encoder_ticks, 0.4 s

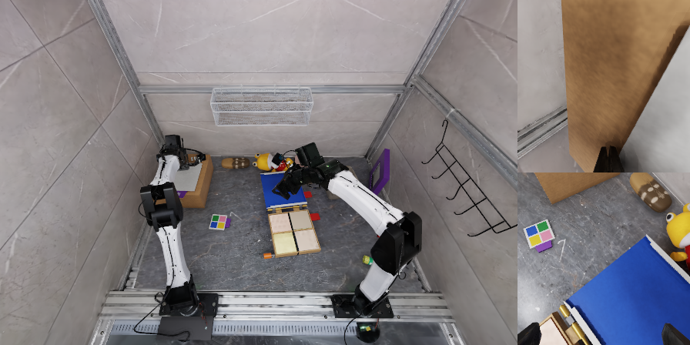R joints 30 101 94 -44 -18 -22, 379 -26 237, 35 57 -74, 85 -53 0, 92. L joints 12 135 119 -35 -4 92, 599 444 125, 61 20 -77, -76 -13 -64, 0. Camera -122 54 892, 65 1 -76, 1 -100 0
2387,3201,3123,1542,1843,1794,92,2184,3582,3406,1651,2006,3090,0

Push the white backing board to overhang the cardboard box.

2387,3201,3123,1542,1843,1794,93,2183,3521,3298,1665,2010,3102,0
